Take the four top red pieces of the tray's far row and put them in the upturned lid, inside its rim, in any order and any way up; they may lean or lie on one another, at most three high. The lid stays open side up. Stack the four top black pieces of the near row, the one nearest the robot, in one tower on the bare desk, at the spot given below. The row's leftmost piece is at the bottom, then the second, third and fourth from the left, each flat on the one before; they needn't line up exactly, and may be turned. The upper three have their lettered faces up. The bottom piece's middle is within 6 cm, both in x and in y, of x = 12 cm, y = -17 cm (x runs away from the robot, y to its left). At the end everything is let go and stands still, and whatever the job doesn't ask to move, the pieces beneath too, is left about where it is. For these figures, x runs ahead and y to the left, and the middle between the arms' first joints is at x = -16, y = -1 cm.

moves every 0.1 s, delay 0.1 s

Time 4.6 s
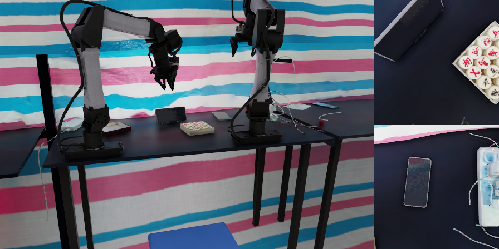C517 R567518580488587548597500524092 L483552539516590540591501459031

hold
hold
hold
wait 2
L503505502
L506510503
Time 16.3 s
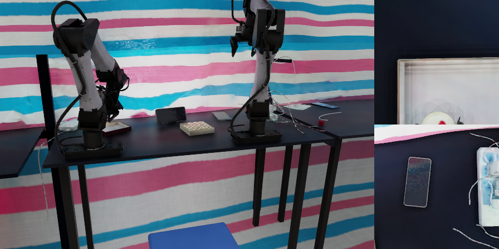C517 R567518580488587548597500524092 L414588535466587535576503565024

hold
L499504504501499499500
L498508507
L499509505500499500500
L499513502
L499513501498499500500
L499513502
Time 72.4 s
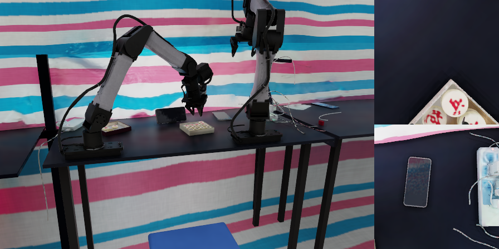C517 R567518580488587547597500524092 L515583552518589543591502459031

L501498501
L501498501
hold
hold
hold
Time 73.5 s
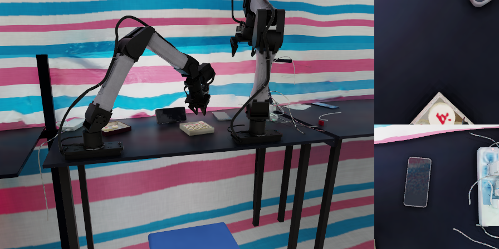C517 R567518580488587547597500524092 L519584554520587546591501458031

L501513499
L499511499
L497514497
L494516495497500503500
L493517494497500504500
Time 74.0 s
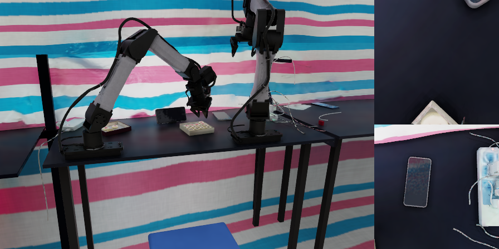C517 R567518580488587547597500524092 L521587555522586547591500458031

L493516495497500504500
L493515495497500503500
L494513495497500503500
L494512495497500503500
L494511495498500503500
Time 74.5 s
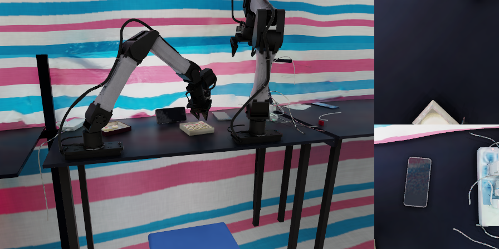C517 R567518580488587547597500524092 L521589554521587546591501458031

L494509495498501502500
L494508496498500502500
L494508496498500502500
L494508496
L494508496
L494508496
L496506497
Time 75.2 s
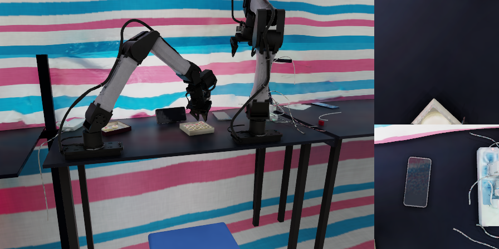C517 R567518580488587547597500524092 L520590554520587545591502458031

L498503498
L499501499
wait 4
L500502499
L499502499
L500502499499500500495
L500501500499500500495
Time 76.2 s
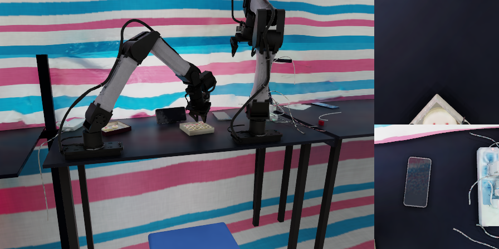C517 R567518580488587547597500524092 L519592553519588544590502457030

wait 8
L501499501
L502499501
L502499501
L501499501
L502499501
L502499501
L502499501
hold
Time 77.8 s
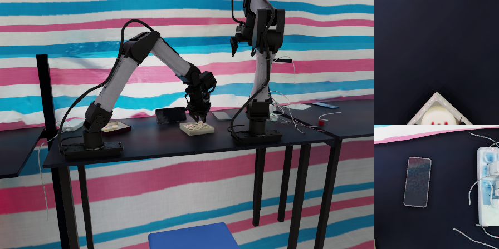C517 R567518580488587547597500524092 L519592553518588543590502457026

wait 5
L500499500501500500492
L500499500501500500492
L500499500501500500494
L499499501501500500495
L499499501501500500495
L499499500500500500505
hold
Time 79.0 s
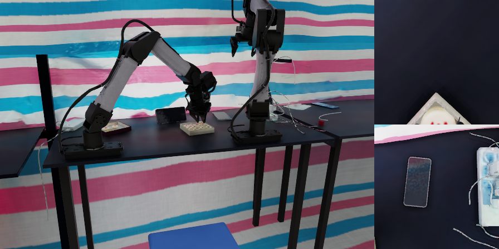C517 R567518580488587547597500524092 L519592553519588543590502457024

hold
hold
R495504498500498500460 L501493500501500499500
R489508496500496500460 L502486501502500498500
R479514491499491500461 L503476502503500496500
R469517485499487500479 L504466503504500494500
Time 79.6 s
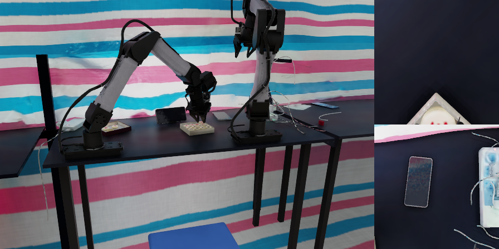C517 R566520580487588547596500526048 L519592553519588543590502457024

R465517481500485500490 L505459504505500492500
R465517478500484500500 L506452504506500491500
R472514481500487500500 L505455503506500492500
R473515480500487500500 L495462503504497494500
R472517478500486500500 L485469503503494496500
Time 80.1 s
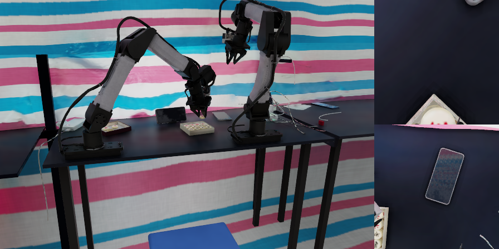C517 R552527573478588542589500546033 L521585554523586546590499457024

R476516479499488500500 L483473501502494497500
R477515478499488500500 L469478501502489498500
R476517476499487500500 L457482503501486499500
R480516478499488499500 L457484503501485499500
R483515478500489499500 L456484503501484499500
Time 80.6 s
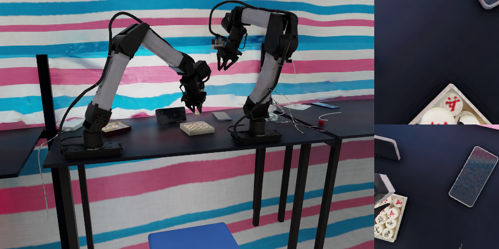C517 R541533564470589536578500563033 L513580553520585548593498464024

R483515478500489500500 L454485500501483499500
R484516476500489499500 L450487499501482500500
R485517475500489499500 L448487499501481499500
R486517475500488499500 L448488498502481499500
R488517475499489499500 L448489497502481499500
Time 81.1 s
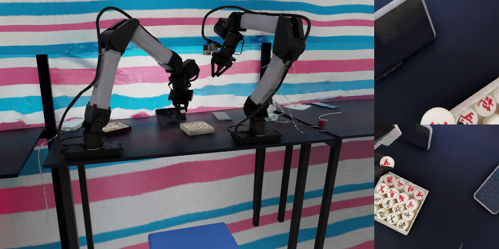C517 R533539554464589529564501576033 L497579553510586550598499483024

R489518475500489499500 L448490496501481500500
R490519474500488499500 L448491495501481500500
R492519474500489499500 L449492494502481500500
R494518477500490499500 L449493493502481500500
R495518480500491499500 L449494492501481500500
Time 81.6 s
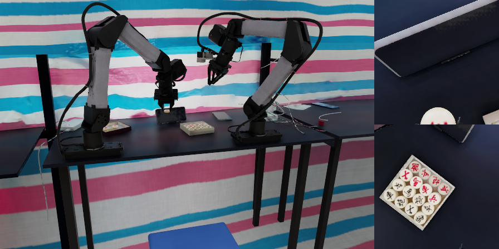C517 R528546543460589521549501587033 L478578550498587550600500504024

R496518482500492499500 L450495491501481500500
R498516485500494499500 L450496490502481500500
R500515488500495499500 L450497489502481500500
R500513491500497499500 L451498489501481500500
R501511494 L451499488501481500500
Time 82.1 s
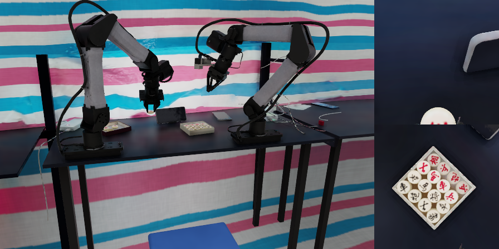C517 R526552536458589516539501592033 L460578547487587547597501526024

R501509497 L451500486501481501500
R501508499 L454500485501482501500
R501506500 L455502485501482501500
R502505500 L455504484501481501500
R502503500 L457505484501482501500
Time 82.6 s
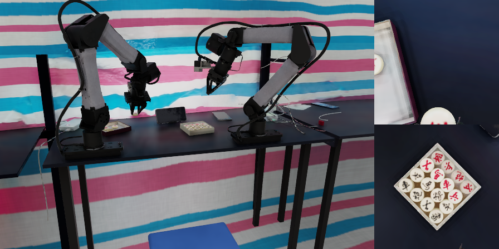C517 R526554535458589515537501593033 L444580542477588542589501547024

R502503500 L464505485501485501500
R502503500 L470505486501487501500
R502503500 L474505487500489502500
R501503500 L478504489501491502500
L483502491501493502500
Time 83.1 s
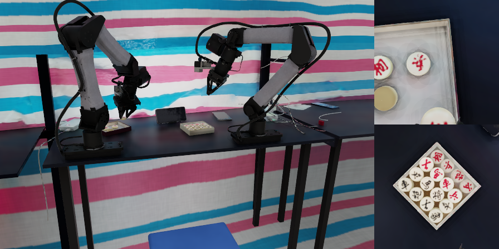C517 R526555535458590516538501593033 L433583538470588536580502560024

L487502493502495501500
L489503495502495501500
L489505495502495501500
L489505495502495501500
L490504495502496501500
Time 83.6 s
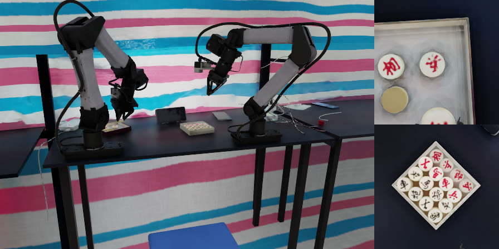C517 R527555535459590516538501592033 L430586537469588535577503563024

L491504496501497502500
L492504496501497502500
L492503497501497502500
L492503496501497502500
L492502496500497502500
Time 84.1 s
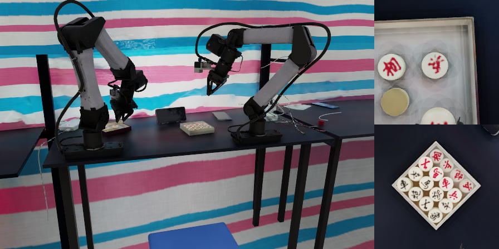C517 R527555535459590516538501593033 L430587536469588536577502564024

L492502495500497502500
L492502496500497502500
L492502495500497502500
L494501496
L496500498
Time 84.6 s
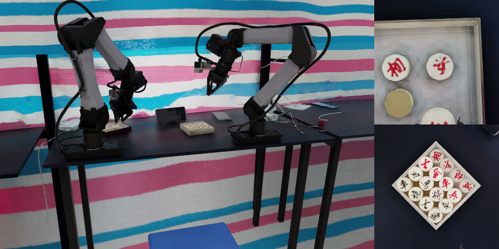C517 R527555535459590516538501593033 L429587536467588535576503565024

L498499500
hold
hold
hold
R497505499 L500504503501500499500
R493509499500499501500 L501508507
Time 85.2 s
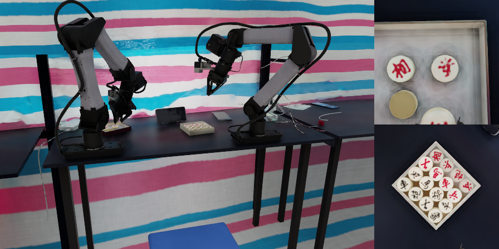C517 R526555535458589516538501593033 L428588536466587535575503566024

R488520496 L501511508502500499500
R483528495500500501500 L501515506
R481535492 L500514502
R482537491499502499500 L500512500497500501500
R484535492499503498500 L501509500
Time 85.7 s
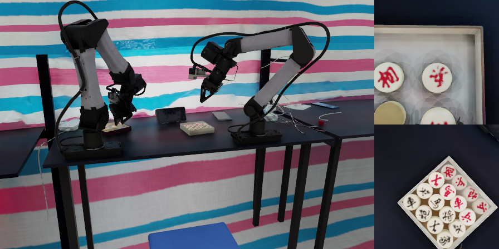C517 R518564533453587516534500594033 L428591538467586537574499567024

R493524496499504497500 L501507501
R495518497500504498500 L501506501
R493517498 L501506500498501500500
R493519496 L500506499
R496518497499502498500 L500506499
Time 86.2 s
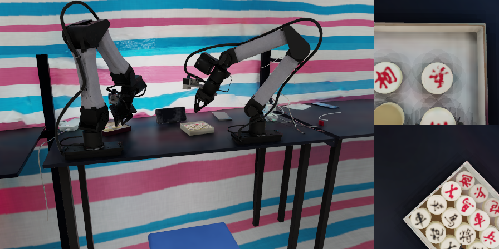C517 R513573530453586517534501594033 L428592538466587537574500567024

R498512499 L501506499
R499511499 L502505499
R498511499 L502505499497501501500
R499512499 L502505499
R500512499 L502504500
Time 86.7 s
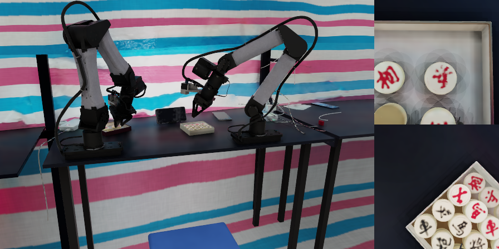C517 R511577529452586517535501594033 L427593538465587535574502568024

R500510500 L502500502
R501509501 L502500502
R501509501 L502499502
R502507501 L502499502
R502506501 L502498502
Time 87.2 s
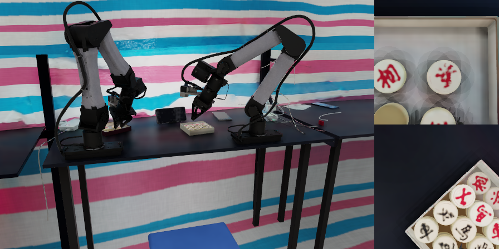C517 R510580529453587517535501594033 L427594537465587534574503568024

R501504501 L502499502
R501504501 L501499503
R501504501 L501498502
R501503501 L502498502
R501502501 L502498502
L501499502
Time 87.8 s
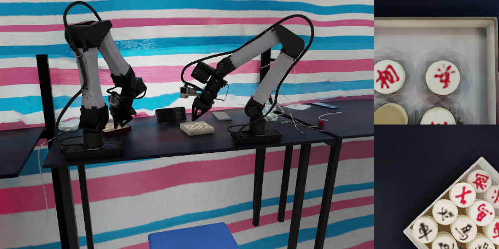C517 R511581529454587517536501593033 L427594538465587534574503568024

hold
hold
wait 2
L500500500500500500514
L500500500500500500507
hold
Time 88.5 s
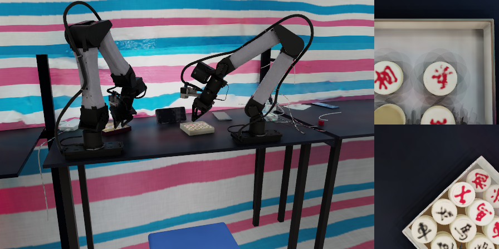C517 R511581529454587517536501593033 L427594538465587534574503568032

hold
hold
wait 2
R495505498501499502500 L501493502503500498500
R490510497501498504500 L502486505506500497500
R490516496501497503500 L504476508511500495500
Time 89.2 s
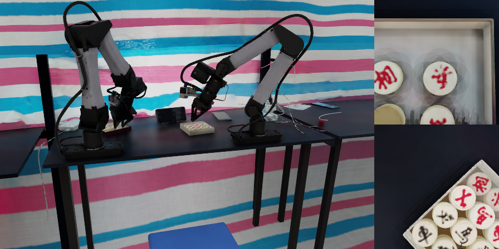C517 R509581529452586518535501594033 L427594538466587535574502568031

R493519495500497501500 L505468511514500494500
R497517495 L504464506510500496500
R500514496500498498500 L503465501506500498500
R501510497 L503473501504500499500
R501507498 L504476500504500499500
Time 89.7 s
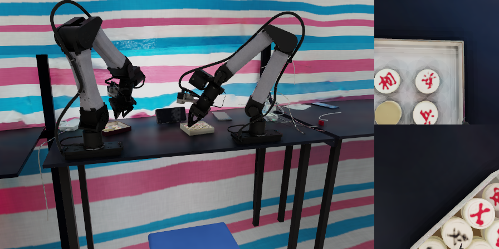C517 R506587528450585517533501594033 L429582540469585544574492567031

R502506498500499499500 L505479497
R502506498 L505479497503499499500
R502505498500499498500 L504480499504499499500
R502505498 L503483499504499499500
R501504499 L503485498504499499500
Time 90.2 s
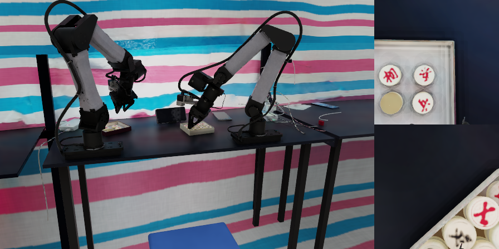C517 R507589528452586516533501594033 L430576539470585544575492566031

R501504499 L503485498503498500500
R501503499500499499500 L503486497503498500500
R502504499 L502487499504498500500
R502504499500499499500 L501488498504498500500
R502503499 L500489499504498500500
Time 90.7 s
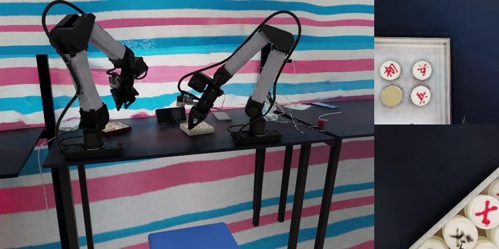C517 R507590528453587516533500594033 L432573538471585544575492566031

R501503499 L500491500504498500500
R501502499 L499492500504499500500
R501502499 L499493500503499500500
R501502499 L499493500503499500500
R501502499 L499494500
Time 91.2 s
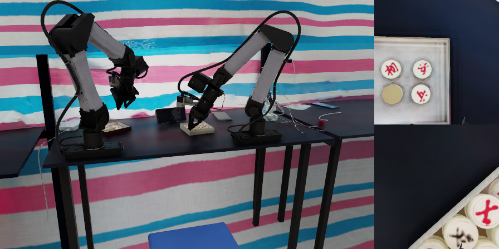C517 R507590528453587516533500594033 L432572538471585544574491566031

R501502499 L499494500
R501502499 L499496500
R502502499 L499498500
R502502499
R502502499
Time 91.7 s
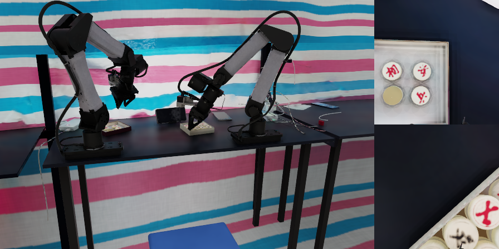C517 R507590528453587516533501594033 L432571538470584546574490567031

R502502499
R502502499
R502502499
R502502499
R501501499
R502501500499500499500
R502501501
R502501501
R502501501
R502501501500501499493
R502501501500501499493
hold
R499499502
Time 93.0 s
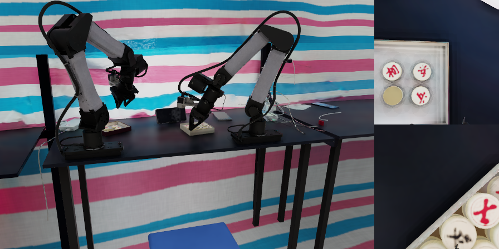C517 R508591528453587516532500595027 L432571538470584546574489567031

R499499501
R499498501
R499499500
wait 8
R499500501499501500492
R499499501499500500492
R499499500500500500495
R499499500500500500495
R499499500500500500495
R496492501501500503505
R494485501502499506500
R491475502503499511500
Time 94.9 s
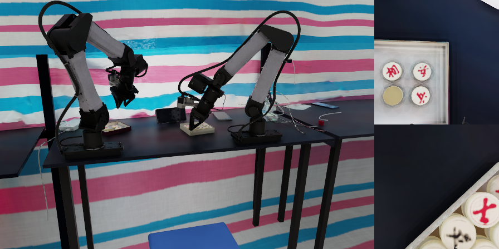C517 R508591527454587516533500595024 L432571538470584546574489567031

R487465503504500515500
R487461503505500517500
R488462503505500517500
R493468511503503511500
R498475519502506505500
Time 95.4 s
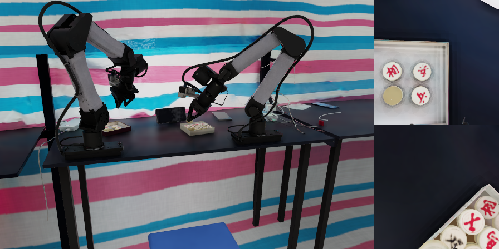C517 R505581528441579519533501594024 L432571538470584546574489567031

R501480531501510501500
R499478540501513502500
R497483532501509502500
R501488531501508501500
R504490534501509500500
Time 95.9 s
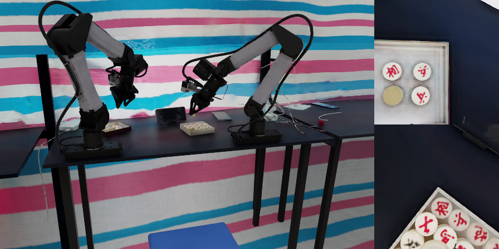C517 R508578540448581528549501587024 L432571538470584546574489567031

R505490534501510500500
R507491535501510500500
R510493537500510500500
R510493536500510500500
R511496534500509500500
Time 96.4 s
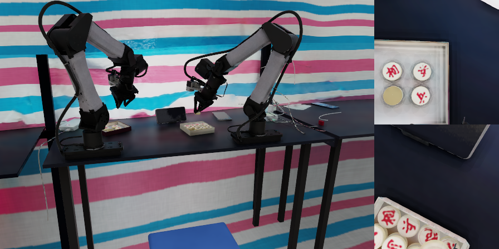C517 R515579554459585534565501576024 L432571538470584546574489567031

R513497534501509500500
R514499533501509500500
R506495524502505501500
R502495521502503502500
R501496520503503502500
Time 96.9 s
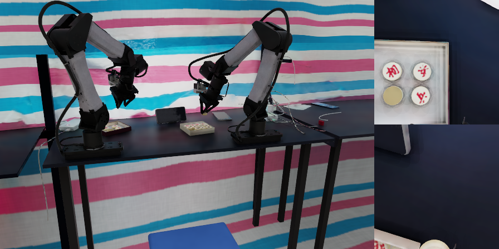C517 R523583564469588536576500565024 L432571538470584546574489567031

R503498520503503502500
R502498518503502502500
R500496515503501502500
R497497511503499503500
R495497510504499503500
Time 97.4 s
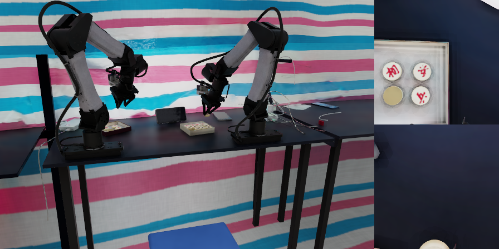C517 R526586569473589536580500560024 L432571538470584546574489567031

R496499509503499503500
R498503506502499502500
R499503505
R499504502
R500506500
